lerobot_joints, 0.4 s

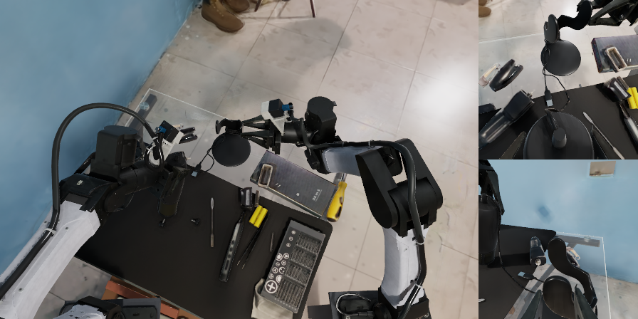R joints 18 128 67 50 -62 -9, 432 -11 120, 15 99 -7, 99 -16 -2, 28. L joints -17 76 54 -30 19 14, 322 154 160, 48 -48 -74, -64 -76 8, 55. Camera 19 8 862, 41 0 -91, -3 -100 -1
{"right_j1.pos": 17.9, "right_j2.pos": 127.9, "right_j3.pos": 67.2, "right_j4.pos": 49.7, "right_j5.pos": -62.4, "right_j6.pos": -8.6, "right_grip.pos": 30, "left_j1.pos": -17.4, "left_j2.pos": 76.1, "left_j3.pos": 54.4, "left_j4.pos": -29.5, "left_j5.pos": 18.6, "left_j6.pos": 14.5, "left_grip.pos": 60}

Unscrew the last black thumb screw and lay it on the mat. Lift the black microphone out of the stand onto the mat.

{"right_j1.pos": 18.1, "right_j2.pos": 128.1, "right_j3.pos": 67.5, "right_j4.pos": 48.7, "right_j5.pos": -63.8, "right_j6.pos": -8.9, "right_grip.pos": 0, "left_j1.pos": -10.9, "left_j2.pos": 78.7, "left_j3.pos": 63.6, "left_j4.pos": -42.3, "left_j5.pos": 14.2, "left_j6.pos": 18.7, "left_grip.pos": 15}
